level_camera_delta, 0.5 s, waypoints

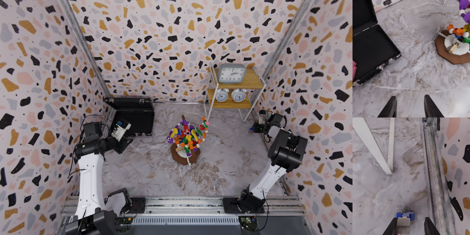R 574 812 600, 8 72 69, 100 -7 -4, 29. L -227 642 385, 45 64 62, 80 1 -59, 34. Camera 879, 2 77 64, 100 -2 0

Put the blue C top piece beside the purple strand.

R495498505502500500501 L500500500500500500501
